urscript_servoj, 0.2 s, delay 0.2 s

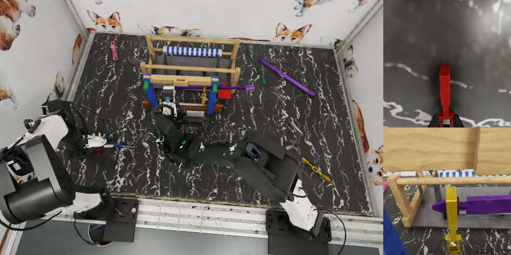R joints 69 129 81 29 59 16, 361 128 133, 98 8 -17, 8 -100 0, 13. L joints 28 85 39 -44 -4 102, 183 422 18, -2 8 -100, -95 -31 -1, 12. Camera -33 35 801, 40 3 -92, 8 -100 1
servoj([1.1972, 2.2471, 1.4086, 0.5066, 1.0314, 0.2873]) # right
rq_move(220) # right
servoj([0.4802, 1.4752, 0.6893, -0.7619, -0.0623, 1.7720]) # left
rq_move(220) # left

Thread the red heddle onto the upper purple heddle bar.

servoj([1.1706, 2.1836, 1.2850, 0.5950, 0.9982, 0.2643]) # right
rq_move(255) # right
servoj([0.4657, 1.4026, 0.7738, -0.9263, -0.0815, 1.7504]) # left
rq_move(255) # left
